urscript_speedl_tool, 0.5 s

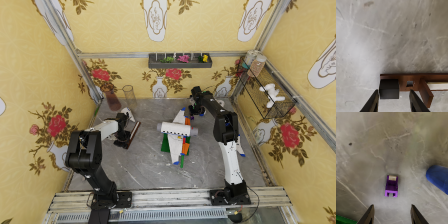R 188 778 631, -6 97 24, 98 0 22, 49. L -279 814 410, -2 100 3, 27 -3 96, 41. Camera 849, 0 77 64, 100 0 0

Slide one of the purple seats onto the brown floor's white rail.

speedl(in_tool([0.000, -0.001, -0.001, 0.01, -0.01, 0.00]), a=5) # right
rq_move(123) # right
speedl(in_tool([0.001, -0.001, -0.001, 0.00, 0.00, 0.00]), a=5) # left
rq_move(223) # left
